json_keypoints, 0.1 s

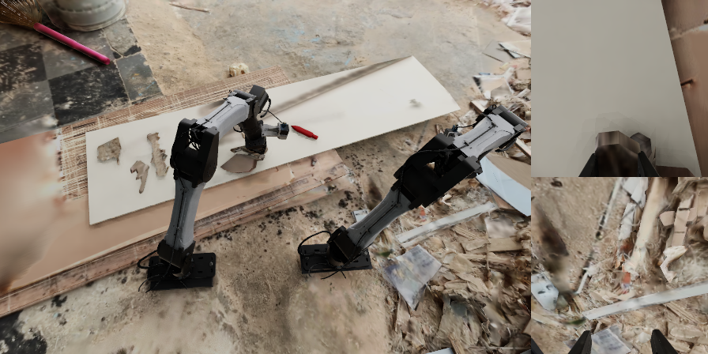R 189 -564 129, -1 2 -100, -17 -98 -1, 48. L 393 -28 32, -3 -23 -97, -100 1 2, 31. Camera -180 -20 891, 47 -2 -88, -6 -100 -1
{"right": {"points": [190.4, -565.9, 249.4, 194.8, -530.6, 129.9, 183.1, -597.1, 128.9]}, "left": {"points": [395.7, -0.4, 148.9, 367.1, -27.6, 32.7, 417.9, -28.1, 31.5]}}

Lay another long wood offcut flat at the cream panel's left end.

{"right": {"points": [190.4, -565.8, 249.5, 194.8, -530.3, 130.0, 183.0, -597.2, 129.0]}, "left": {"points": [395.3, 7.8, 204.2, 371.9, -20.7, 87.8, 416.9, -21.2, 87.6]}}
